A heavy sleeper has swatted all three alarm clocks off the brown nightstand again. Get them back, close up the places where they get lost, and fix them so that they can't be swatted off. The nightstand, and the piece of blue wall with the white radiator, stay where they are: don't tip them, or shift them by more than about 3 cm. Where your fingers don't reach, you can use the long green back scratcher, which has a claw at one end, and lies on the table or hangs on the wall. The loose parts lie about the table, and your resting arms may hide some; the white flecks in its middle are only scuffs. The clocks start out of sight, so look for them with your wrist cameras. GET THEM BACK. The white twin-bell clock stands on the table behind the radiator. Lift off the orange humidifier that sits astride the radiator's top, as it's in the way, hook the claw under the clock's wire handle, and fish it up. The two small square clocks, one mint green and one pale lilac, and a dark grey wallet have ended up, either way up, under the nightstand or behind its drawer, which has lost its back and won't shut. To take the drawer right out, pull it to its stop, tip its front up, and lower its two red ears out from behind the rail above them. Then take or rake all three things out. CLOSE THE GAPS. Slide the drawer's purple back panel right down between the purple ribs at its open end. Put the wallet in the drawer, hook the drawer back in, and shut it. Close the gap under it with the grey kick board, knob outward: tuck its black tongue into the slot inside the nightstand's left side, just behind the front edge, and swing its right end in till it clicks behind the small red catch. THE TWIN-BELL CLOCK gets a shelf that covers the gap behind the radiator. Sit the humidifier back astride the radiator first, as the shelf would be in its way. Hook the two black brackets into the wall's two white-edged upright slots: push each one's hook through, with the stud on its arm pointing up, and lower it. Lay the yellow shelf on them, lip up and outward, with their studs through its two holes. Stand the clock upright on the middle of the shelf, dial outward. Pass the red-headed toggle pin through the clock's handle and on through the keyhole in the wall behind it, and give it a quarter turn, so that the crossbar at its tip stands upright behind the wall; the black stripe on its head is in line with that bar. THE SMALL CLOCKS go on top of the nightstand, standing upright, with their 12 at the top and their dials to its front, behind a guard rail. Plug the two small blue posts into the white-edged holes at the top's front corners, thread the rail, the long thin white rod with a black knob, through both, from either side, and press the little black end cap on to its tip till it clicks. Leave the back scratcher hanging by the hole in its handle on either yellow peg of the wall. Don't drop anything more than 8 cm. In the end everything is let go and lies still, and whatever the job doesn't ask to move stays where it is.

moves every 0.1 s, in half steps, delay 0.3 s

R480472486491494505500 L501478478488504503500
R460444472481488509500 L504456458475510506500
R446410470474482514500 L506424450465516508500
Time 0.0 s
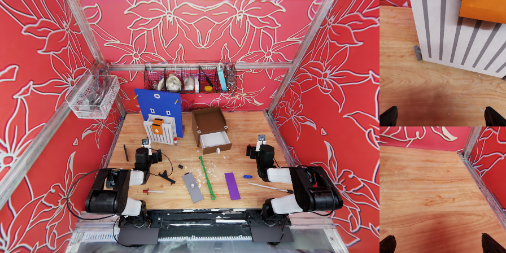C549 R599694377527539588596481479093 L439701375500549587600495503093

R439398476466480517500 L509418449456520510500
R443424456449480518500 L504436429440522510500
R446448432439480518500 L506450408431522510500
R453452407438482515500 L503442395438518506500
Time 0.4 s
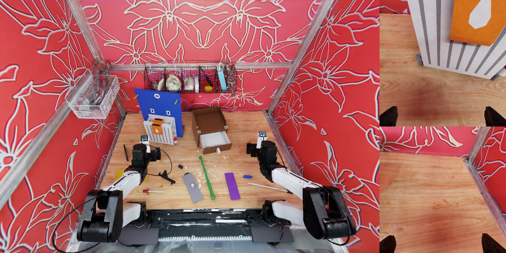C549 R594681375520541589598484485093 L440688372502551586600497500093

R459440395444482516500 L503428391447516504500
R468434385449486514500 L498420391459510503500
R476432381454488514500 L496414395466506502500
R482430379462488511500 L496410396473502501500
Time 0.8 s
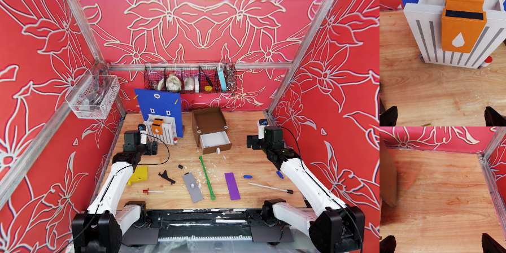C549 R586665370507559580600490498093 L440670366506567574600500492093

R488428380467490509500 L493406397480500500500
R494422380473492505500 L494408391483498499500
R499416385479494503500 L495410387485496499500
R501450412483496503500 L499448413485498499500
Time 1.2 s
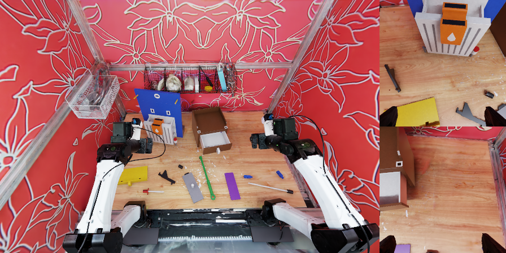C549 R582650357499571570600496506093 L439652354506574567600500490093

R503486442484498501500 L499486440485500499500
R500516467484500501500 L499518464483500499500
R500510480491500500500 L499516479487500499500
R499500488 L499508488494500499500
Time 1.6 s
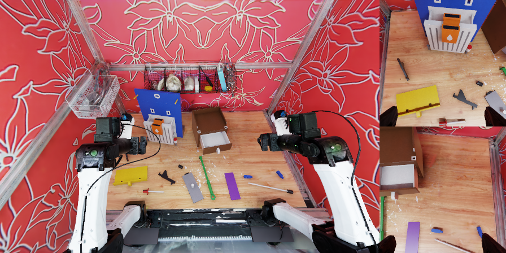C549 R582635344495574567600499509093 L438636342506574567600500492093

R499498493 L502504492
R500498496 L501500494
R499496497
R500494500
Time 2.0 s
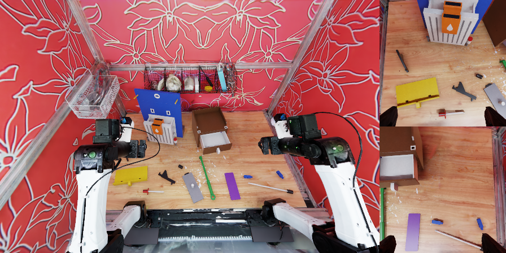C549 R582637341495578563600499509093 L438638339505577563600499493093

R499494502 L502496501
R499494502 L501496503
R500496500 L501496503
L499496502
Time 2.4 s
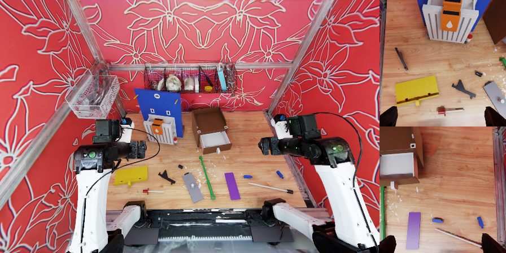C549 R582638340495578562600499509093 L438638338506578562600499492093

L501496503
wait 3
R484512524501502503479
R467524546502502505479
R454534565503504508489
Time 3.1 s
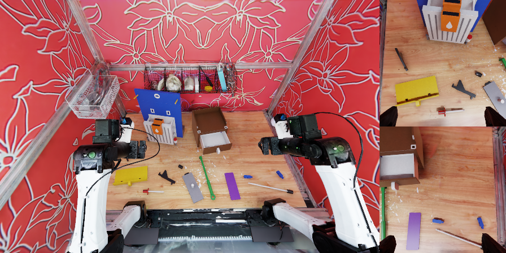C549 R582637340495578562600500509093 L438638338506578562600499492093

R469532556502508505500
R466538553501508503489
R461544546499506502489
R451552543499502502494
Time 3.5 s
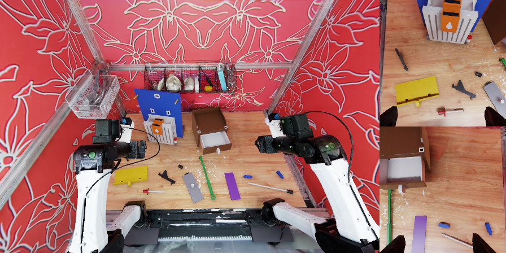C549 R576640344491578562599503512073 L438638338506578562600499492093

R468540536
R466544535500504500491
R461546532500502500491
R447560533498500499495
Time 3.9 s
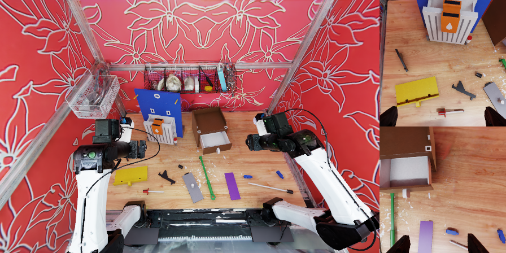C549 R568648351489580559599504513063 L438638339506578563600499492093

R463550527
R462550524498504499491
R458550524501504498491
R445562523499500497494
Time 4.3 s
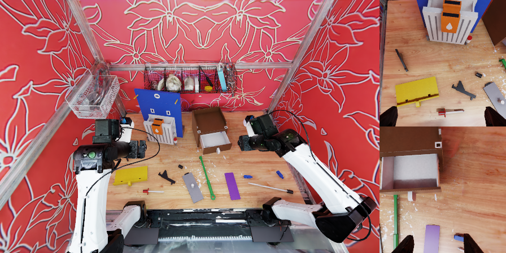C549 R560655354488582557599504515055 L438638339506578563600499492093

R462554520
R465552519501502498500
R460550519503502499500
R450560516499500497500
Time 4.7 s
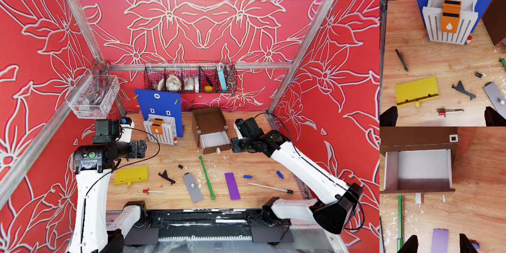C549 R552663356487583554598504517046 L438638339506578563600499492093

R461554517
R473550516498502495500
R482542516
R485542513499502493500
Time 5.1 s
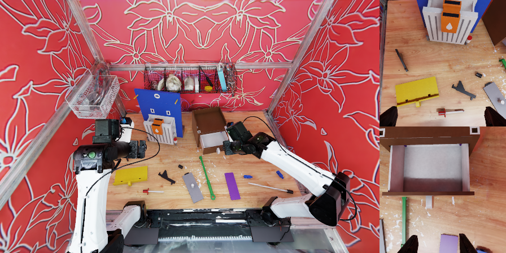C549 R544670358486584553598504519045 L438638339506578563600499492093

R490542511497502492500
R494536508497502492500
R497532507499502493500
R497528505499500493500
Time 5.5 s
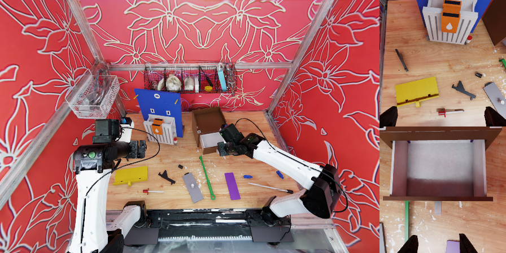C549 R540676360486585551598504520045 L438638339506578563600499492093

R497528505499500493500
R500530504497500492500
R500528504497502492500
R503522504498502495500
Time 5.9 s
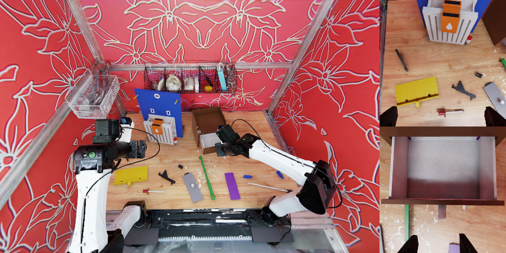C549 R538678361487585550598503520045 L438638339506578563600499492093

R505516503
R505512503
R506512501
R509512500
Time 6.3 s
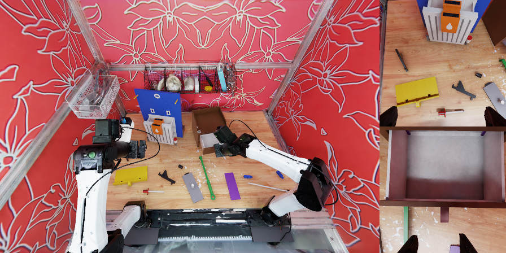C549 R537681361488586549598502521045 L438638339506578563600499492093

R509512500
R509512500
R507512499
R504508500
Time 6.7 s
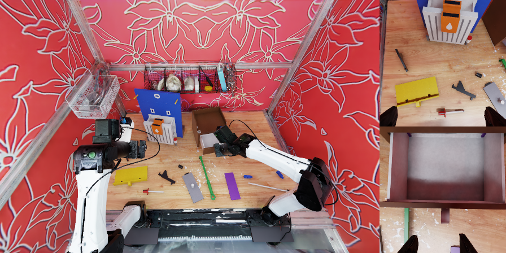C549 R536681361488586549598502521045 L438638339506578563600499492093

R504504500
R502502501
hold
hold
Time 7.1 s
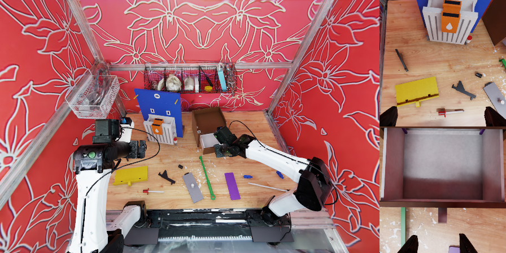C549 R537682361489586549598501520045 L438638339506578563600499492093

R496518514502500501500
R493532523505500503500
R491540529508498502500
R492532532509498504500
R489516532511498505500
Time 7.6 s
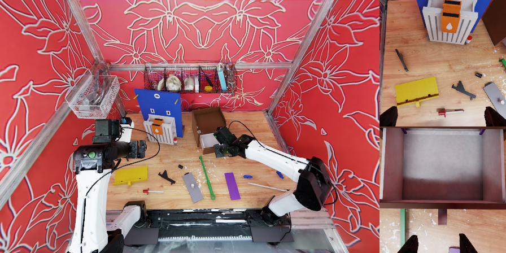C549 R537684362489586550598501520045 L438638339506578563600499492093

R494508528509498504500
R494508522506498501500
R499510515
R503514512501500498500
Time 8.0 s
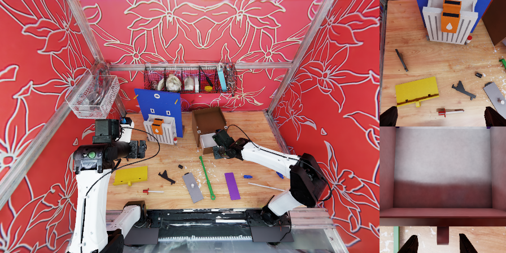C549 R536690364489585551598501520045 L438638339506578563600499492093

R506516511
R507514510499500497500
R504510506
R502504505
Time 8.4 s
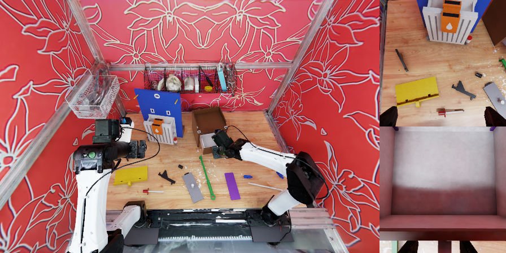C549 R536693366489585552598501519045 L438638339506578563600499492093

R502500505
R503498504
R503498504
R503498504
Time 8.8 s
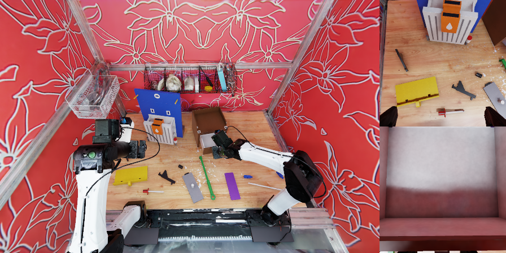C549 R536694367490585551598501519045 L438638339506578563600499492093

hold
hold
hold
hold
hold
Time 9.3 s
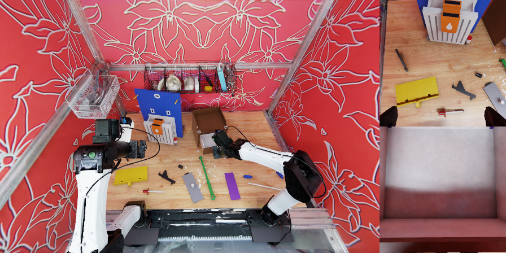C549 R537694367490585552598500519045 L438638339506578563600499492093

R497500501500500500460
R497500501500500500460
R497498501500500500475
R496498500499498502489
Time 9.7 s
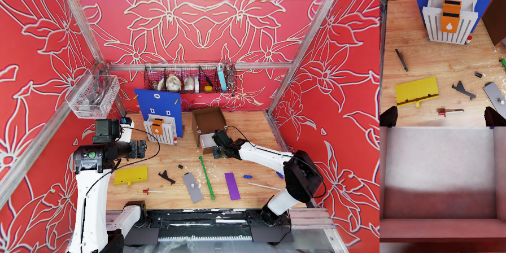C549 R537694367490585552598500519035 L438638339506578563600499492093

R496498500499498502489
R496498500499498502489
R496498500
R496498500
R496498500
R496498500
hold
R498492477494500499490
R498486453487500499490
R501484445486500498490
R507484439486500498490
